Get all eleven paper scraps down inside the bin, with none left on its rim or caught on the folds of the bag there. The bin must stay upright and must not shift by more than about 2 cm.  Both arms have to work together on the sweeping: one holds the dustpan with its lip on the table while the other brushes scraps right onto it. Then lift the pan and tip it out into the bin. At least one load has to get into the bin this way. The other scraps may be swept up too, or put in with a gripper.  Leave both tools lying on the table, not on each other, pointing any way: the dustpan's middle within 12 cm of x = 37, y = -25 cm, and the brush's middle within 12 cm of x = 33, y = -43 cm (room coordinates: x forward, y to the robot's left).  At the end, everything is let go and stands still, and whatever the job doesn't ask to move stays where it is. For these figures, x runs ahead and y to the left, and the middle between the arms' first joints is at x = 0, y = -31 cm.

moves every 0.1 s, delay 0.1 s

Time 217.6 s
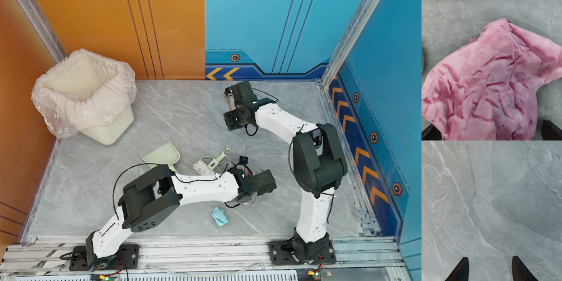C558 R521693394479585549592500540042 L525712331508591540598499483092

L497505501
L497505500
L497505500
L497505500
L497505499
L497505499
L497505499
L497505499
L497505499
L497505499498500501495
L497505499498500501495
L498505499498500501494
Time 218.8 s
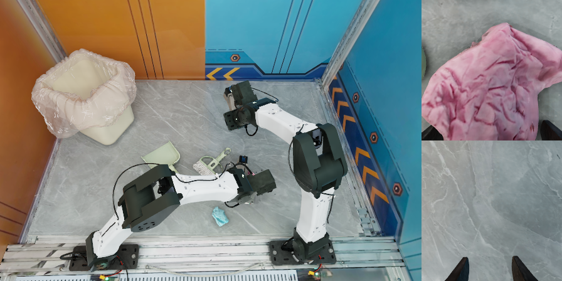C558 R521693394479585549592500540042 L525712332507591541599500483089

L499505498498500500494
L499505497498500500494
L500505497498500500494
L500505496498500500494
L500505496498500500494
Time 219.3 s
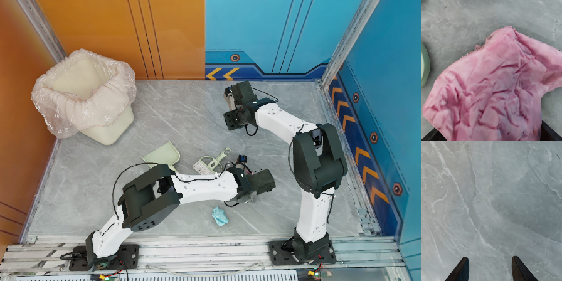C558 R521693394479585549592500540042 L524712332507591542599500484080

L500505496498501500494
L500505496497501501494
L500505495497501501494
L501505495497501501494
L501505494497501501494
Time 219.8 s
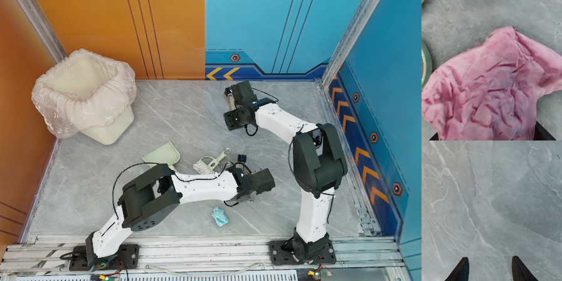C558 R521693394479585549592500540042 L524712333507590542599500484068

L501505494497501501494
L501505494497501501494
L501505494497501500494
L501505494498501500494
L501505494498501501495
